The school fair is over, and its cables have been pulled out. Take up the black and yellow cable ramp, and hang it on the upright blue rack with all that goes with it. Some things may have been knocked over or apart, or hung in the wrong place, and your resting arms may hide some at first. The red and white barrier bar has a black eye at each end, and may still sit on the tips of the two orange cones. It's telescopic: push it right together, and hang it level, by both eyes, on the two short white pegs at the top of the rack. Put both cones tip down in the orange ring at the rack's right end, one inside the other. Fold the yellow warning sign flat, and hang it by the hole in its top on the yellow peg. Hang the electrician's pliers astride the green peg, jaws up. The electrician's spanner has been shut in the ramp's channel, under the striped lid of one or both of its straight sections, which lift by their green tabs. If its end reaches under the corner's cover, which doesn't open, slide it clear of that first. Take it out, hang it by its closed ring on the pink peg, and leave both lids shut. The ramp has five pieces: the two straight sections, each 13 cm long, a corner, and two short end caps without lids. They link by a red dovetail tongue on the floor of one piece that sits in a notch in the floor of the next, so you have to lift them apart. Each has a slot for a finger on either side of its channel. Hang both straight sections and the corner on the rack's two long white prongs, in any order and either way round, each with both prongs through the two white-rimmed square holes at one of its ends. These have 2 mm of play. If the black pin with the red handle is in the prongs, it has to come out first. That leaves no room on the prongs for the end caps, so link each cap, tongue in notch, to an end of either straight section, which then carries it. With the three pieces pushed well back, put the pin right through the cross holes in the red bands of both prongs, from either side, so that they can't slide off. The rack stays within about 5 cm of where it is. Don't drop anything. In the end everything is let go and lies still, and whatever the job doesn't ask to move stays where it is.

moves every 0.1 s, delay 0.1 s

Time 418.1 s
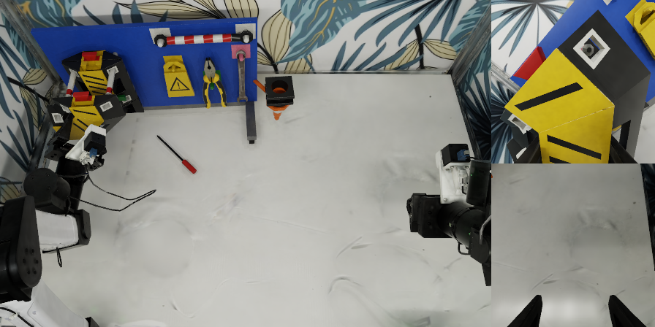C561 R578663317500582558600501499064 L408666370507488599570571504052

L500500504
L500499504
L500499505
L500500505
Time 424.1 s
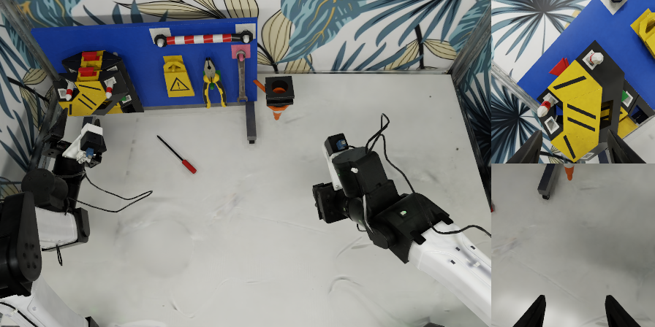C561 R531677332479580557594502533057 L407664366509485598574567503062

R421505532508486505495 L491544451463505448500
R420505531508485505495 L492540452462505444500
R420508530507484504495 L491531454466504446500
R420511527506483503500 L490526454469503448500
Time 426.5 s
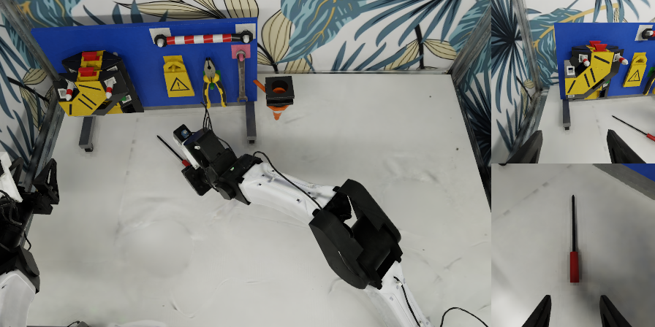C561 R464702358454574549573500569047 L393658340506511599600500494062

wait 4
R497505504
R493512507
R492517509
R493520509
R495516508
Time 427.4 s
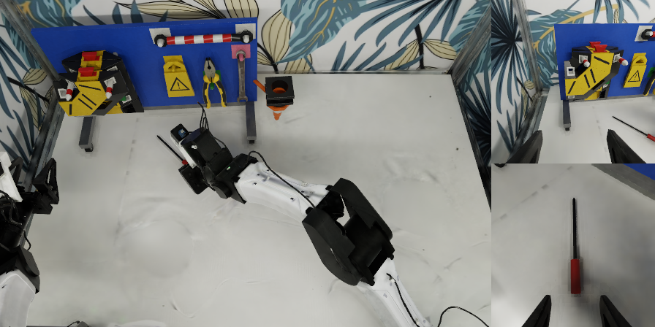C561 R461706360454574548572500569047 L393658340506510599600501494062

R495510508
R495505508
R496504507
R496506506
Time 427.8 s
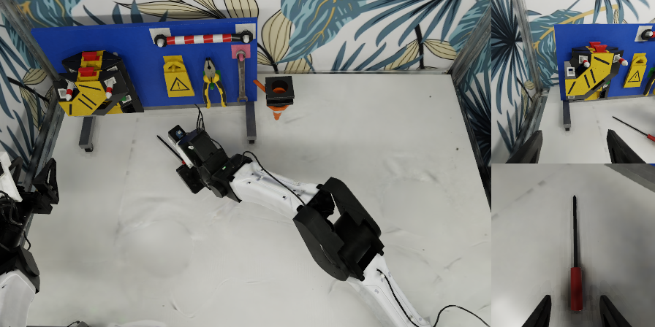C561 R458709363453573549572500569047 L393658340506510599600501494062

R498508506
R498509506
R498508505499500499500
R501508502
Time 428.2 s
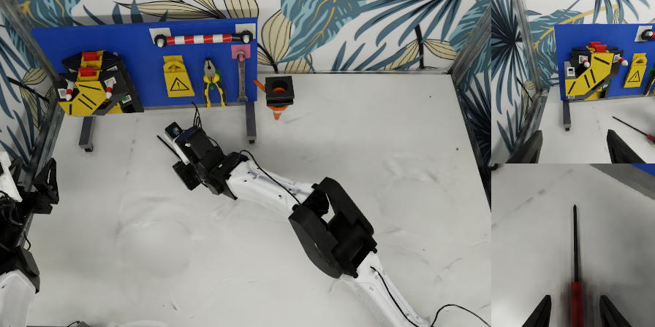C561 R456709366452572550572500569047 L393658340506510599600501494062

R504510499
R505512498498500498500
R505515497498500497500
R506516497497500497500
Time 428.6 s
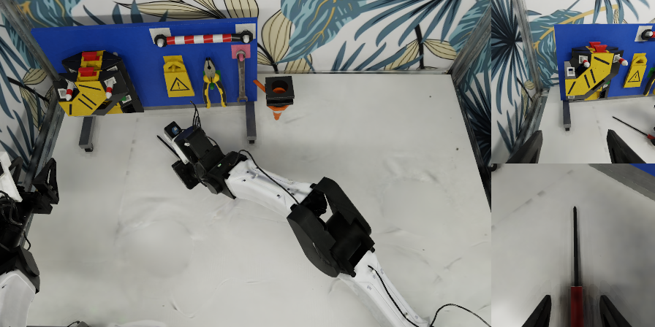C561 R456710366452572550572501569047 L393658340506510599600501494062

R506515497498500497500
R505511498
R505509498
R505509498
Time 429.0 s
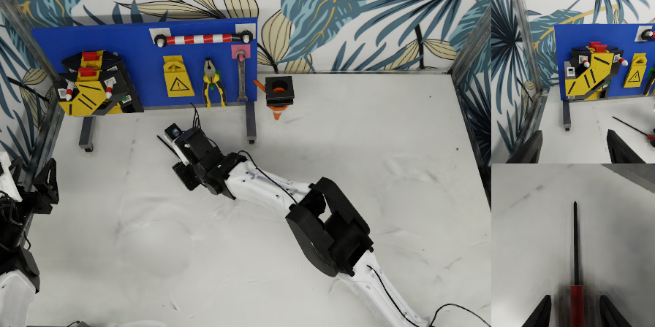C561 R456711366452573549572500569047 L393658340506510599600501494062

R505508498
R505508498
R505508498
R504507498
R502504499
hold
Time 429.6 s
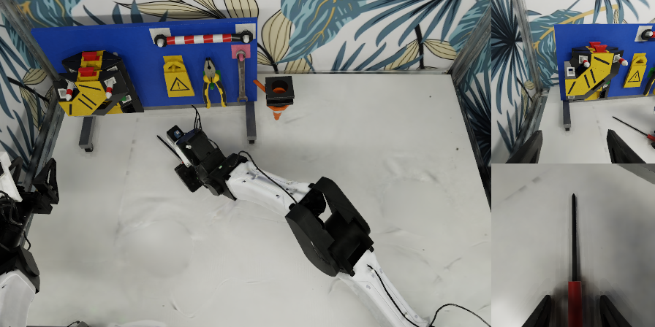C561 R457713365453574549572500569047 L393658340506510599600501494062

hold
hold
R500500500500500500460
R500500500500500500460
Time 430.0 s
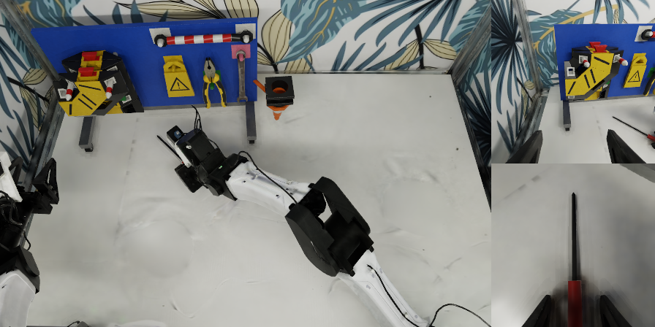C561 R457714365453574549572500569026 L393658340506510599600501494062

R500500500500500500475
R500500500500500500489
R500500500500500500489
R500500500500500500489
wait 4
R501493498499500500490
R502486497498499499490
R508474496500499498490
R515461495502499498490
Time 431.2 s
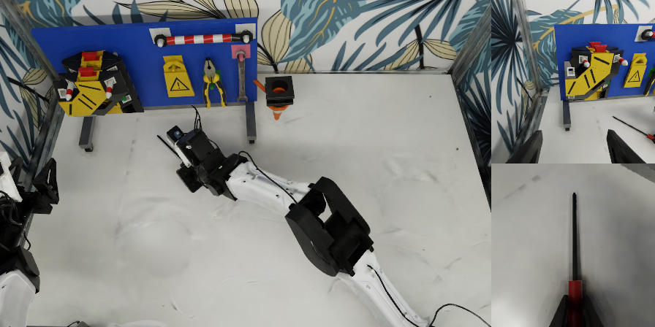C561 R457713365454574548572500569013 L393658340506510599600501494062

R519438501514495495490
R520416509526492494490
R513406515537488494490
R509405517543486493490
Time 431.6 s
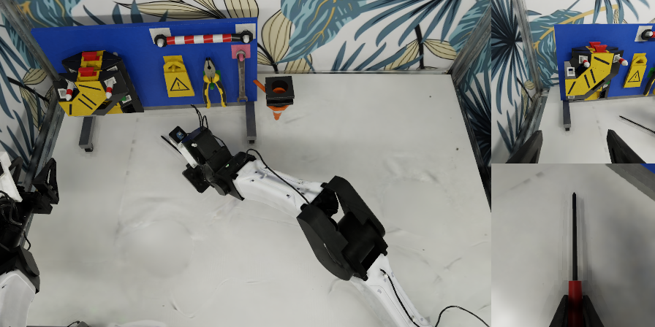C561 R464703364456572553565485574013 L393658340506510599600501494062

R509413517545486492490
R511419516546486490490
R512420515546486490490
R511416513547486491490
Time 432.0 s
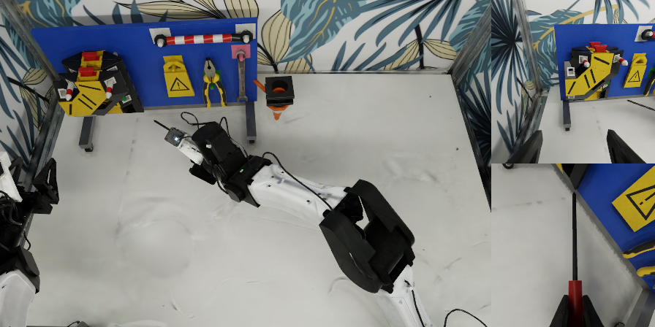C561 R467690366453556568547451573013 L393658340506510599600501494062

R510412514548485493490
R510410513549485493490
R508414511549485493490
R505418509548484493490
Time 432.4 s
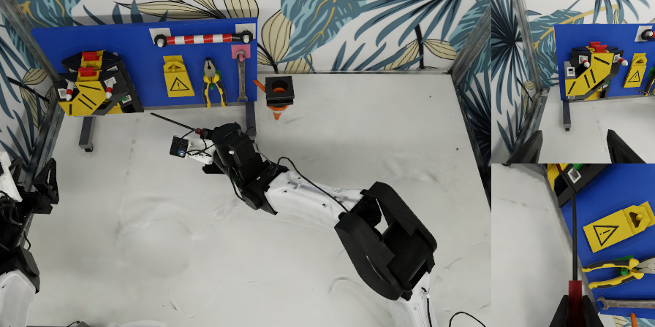C561 R472677370448535578527421554013 L393658340506510599600501494062

R502424506547483492490
R500429505547482492490
R500434504546482491490
R500440504545482491490
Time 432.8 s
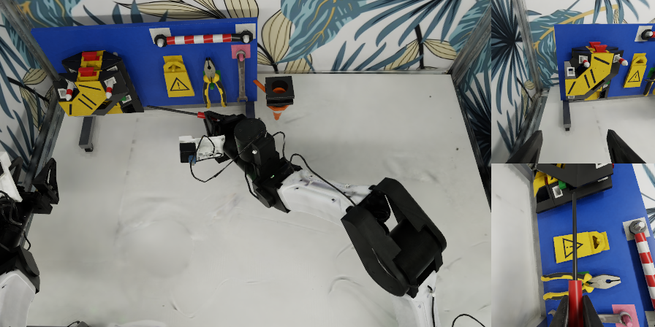C561 R474666374437513577509403524013 L393658340506510599600501494062

R501456509536487492490
R502471514527491493490
R492479512518495496490
R483477507513496499490
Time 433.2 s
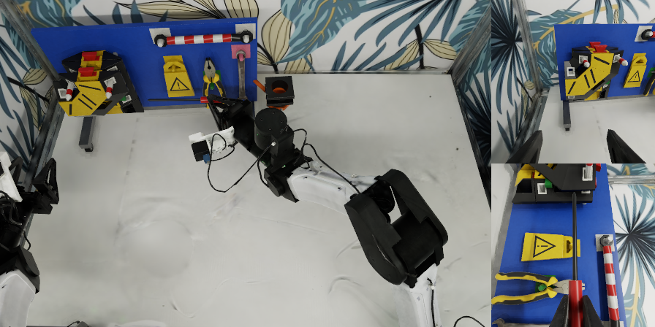C561 R476662380431502572497400499013 L393658340506510599600501494062

R477474502509497502490
R473474499507497503490
R471476497505497504490
R472479497504497504490
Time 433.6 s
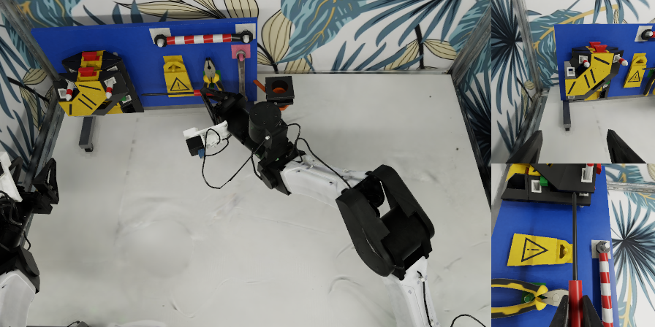C561 R470658381429496570497400492013 L393658340506510599600501494062

R481483497503498503490
R489486498
R495487499
R497486500
